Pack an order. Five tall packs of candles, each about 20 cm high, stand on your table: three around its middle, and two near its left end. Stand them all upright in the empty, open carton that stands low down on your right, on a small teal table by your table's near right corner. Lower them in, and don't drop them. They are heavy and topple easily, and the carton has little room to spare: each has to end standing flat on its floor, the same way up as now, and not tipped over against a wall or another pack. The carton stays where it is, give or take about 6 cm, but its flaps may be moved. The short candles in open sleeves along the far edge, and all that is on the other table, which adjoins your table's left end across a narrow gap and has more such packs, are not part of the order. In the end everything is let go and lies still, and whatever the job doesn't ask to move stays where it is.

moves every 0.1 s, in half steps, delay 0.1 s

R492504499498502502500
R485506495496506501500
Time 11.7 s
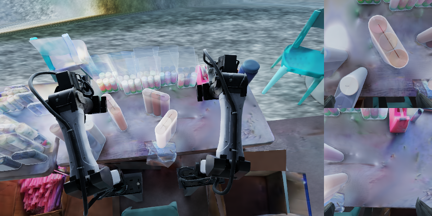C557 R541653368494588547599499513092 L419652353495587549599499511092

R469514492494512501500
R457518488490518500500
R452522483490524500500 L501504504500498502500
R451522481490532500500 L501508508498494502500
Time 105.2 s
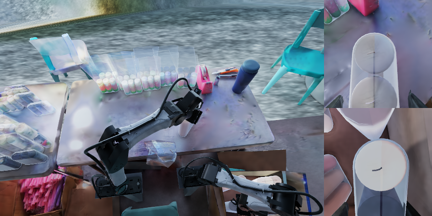C557 R604794266523597497488499401060 L525682366537576554583500444073

R443522520505502515500 L496544487488504510500
R447522521506500513500 L496544487488504510500
R461516515504500511500 L498540489490502508500
R478508510503500507500 L499536494491502506500
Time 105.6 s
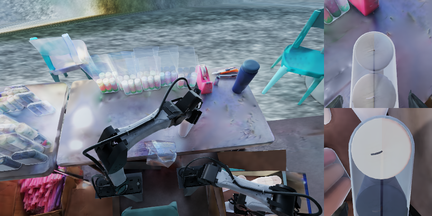C557 R599796268520598498487500401061 L525683365536576553583500444074

R488504508 L499530496493500505500
R488504508 L497520495495500503500
R491504506 L496512497
R493502507 L496508497
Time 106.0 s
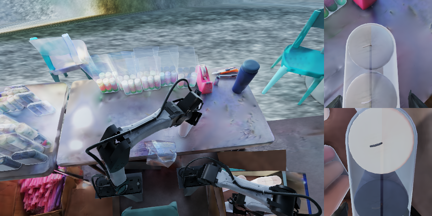C557 R598797268518598498486500401061 L525686364535579551582500443074

R497500504 L498504500
hold
hold
hold
R502484502 L498490500500500502518
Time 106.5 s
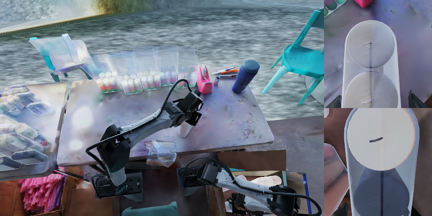C557 R597797268518598498486500401061 L525687364535579551582500443074

R502468502 L498480500500500502518
R506436499 L504454503502500498509
R524406490497500493500 L510426510505500493500
R540384483494500487500 L508408512508498491500
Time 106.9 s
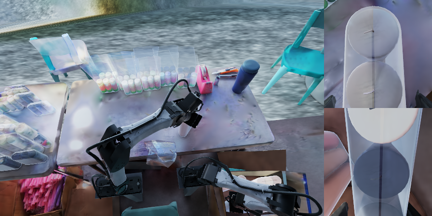C557 R592793271511599501486503401061 L523686363531582548582502443091

R544378482493500484500 L500408510508498491500
R540386493492496486531 L481422507505494493500
R538396503492494486531 L462432505505490493500
R535416506494494489515 L458436507505488493500
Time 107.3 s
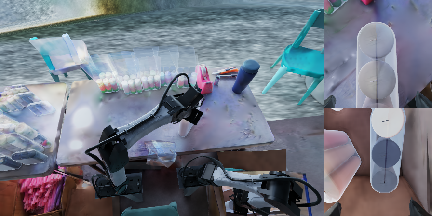C557 R592775272512599502488503401084 L521679362529583547583503444091

R530422516494494491500 L446428505508486489500
R526420525494494491500 L437430501508484489500
R526422525494494491500 L435436498506484489500
R526422527494494491500 L428452493503482492500
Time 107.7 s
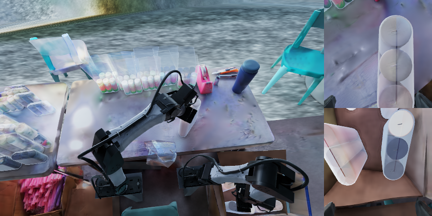C557 R592764277510599503494504400091 L513674362527584548585502448091

R523424533493492493500 L426464493503482494500
R522426536494492491500 L426468493503482494500
R520426536492492490500 L424466492503482494500
R515426539492492490500 L423466490503482494500
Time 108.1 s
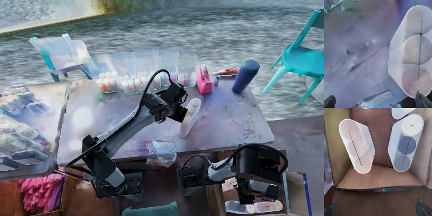C557 R592753285508600505502505400091 L502672360523584548589502455091

R515428541494492491500 L426468491503482494500
R515428541492492488500 L429470489503482494500
R515426541492490488500 L427472489501482496500
R523424543492490486500 L427474487501482496500
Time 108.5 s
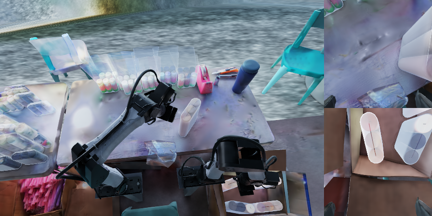C557 R587743294505600506512505401091 L490670359518585549593502463091

R527420543493492484500 L429474487503482494500
R528416546495492481500 L431474486503484494500
R526412547495492481500 L431474486503484496500
R531432532495496481500 L453476489503488496500
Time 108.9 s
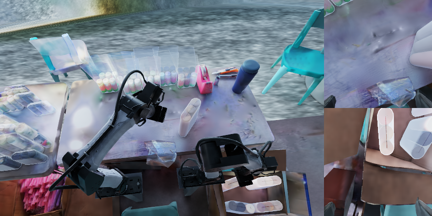C557 R583734303502600505522504403091 L478669357512587549596502472091

R528432534498496479500 L453480488503490496500
R515426539497494481500 L448482486503488496500
R511414549500492480500 L436478482503486496500
R523426541500496478500 L452476485505490497500
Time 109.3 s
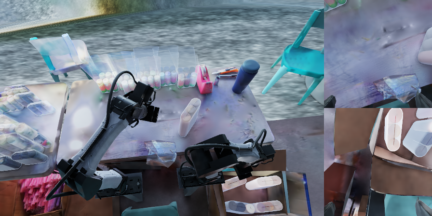C557 R580726309502600504530504405091 L470668355508588547598502479091

R519426540500496480500 L452478485505490497500
R506424544499494482500 L446484484502490498500
R503414551502492480500 L436484480502488498500
R513426543504498478500 L454482484504492499500
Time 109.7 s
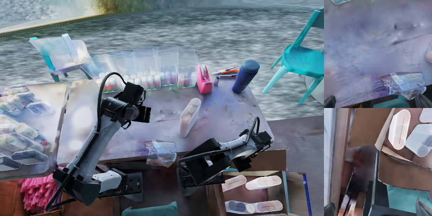C557 R576718316502600504538503408091 L461667353505588547599501487091

R509426542506498479500 L455482482504492499500
R498424544504496480500 L447484480502490498500
R492414553506492479500 L435484478502486498500
R505430541508498479500 L456484484504492499500
